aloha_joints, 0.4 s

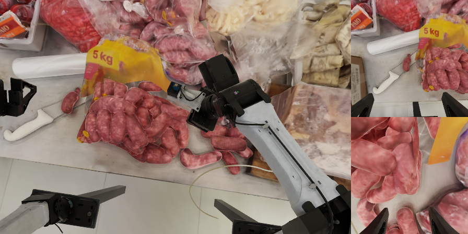R joints 33 111 91 -57 -17 -39, 325 -41 109, 3 36 -93, 96 -26 -7, 58. L joints 13 76 98 -83 7 12, 275 351 308, 49 -2 -87, -2 -100 1, 95. Camera 155 -7 777, 22 3 -98, 14 -99 1
[0.221, 1.326, 1.708, -1.454, 0.123, 0.205, 1.00, 0.579, 1.935, 1.588, -0.995, -0.291, -0.688, 0.61]

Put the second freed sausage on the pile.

[0.221, 1.326, 1.708, -1.454, 0.123, 0.205, 1.00, 0.587, 1.957, 1.614, -1.008, -0.321, -0.637, 0.61]
